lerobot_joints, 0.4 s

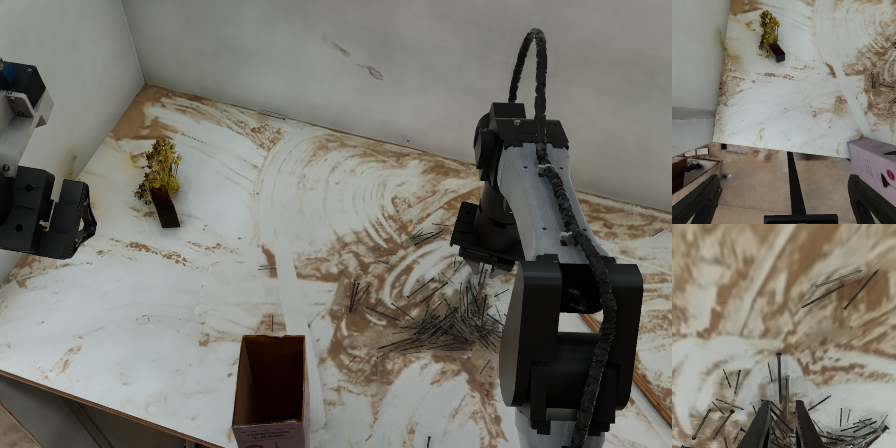R joints 9 146 130 -74 1 17, 488 -158 26, 1 -1 -100, -14 -99 1, 19. L joints 13 77 97 -83 7 12, 278 272 311, 47 -1 -88, -2 -100 0, 93. Camera -40 -59 823, 57 11 -81, 19 -98 0
{"right_j1.pos": 8.6, "right_j2.pos": 145.5, "right_j3.pos": 129.9, "right_j4.pos": -73.7, "right_j5.pos": 0.7, "right_j6.pos": 16.6, "right_grip.pos": 20, "left_j1.pos": 12.6, "left_j2.pos": 77.2, "left_j3.pos": 97.1, "left_j4.pos": -82.9, "left_j5.pos": 6.6, "left_j6.pos": 11.9, "left_grip.pos": 100}

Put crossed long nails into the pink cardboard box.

{"right_j1.pos": 8.5, "right_j2.pos": 145.2, "right_j3.pos": 127.2, "right_j4.pos": -69.7, "right_j5.pos": 1.1, "right_j6.pos": 15.7, "right_grip.pos": 20, "left_j1.pos": 12.6, "left_j2.pos": 77.2, "left_j3.pos": 97.1, "left_j4.pos": -82.9, "left_j5.pos": 6.6, "left_j6.pos": 11.9, "left_grip.pos": 100}
